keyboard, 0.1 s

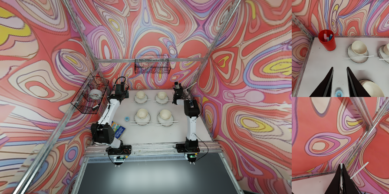R 410 671 766, 41 -22 88, 74 -48 -47, 3. L -210 618 566, -3 64 77, 100 -1 4, 30. Camera 882, 0 76 64, 100 0 0

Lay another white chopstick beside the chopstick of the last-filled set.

R> d1 r7 j1 x3
